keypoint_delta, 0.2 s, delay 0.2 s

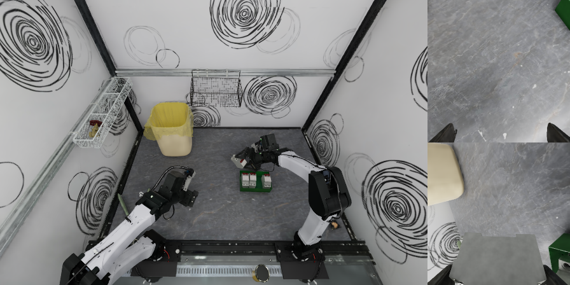R 147 765 520, -71 65 27, 59 76 -28, 72. L -113 753 352, 32 77 55, 87 -1 -49, 81. Camera 888, 0 76 65, 100 0 0

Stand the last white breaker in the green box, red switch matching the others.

R523461479548556502489482493 L500500500496500502504500498
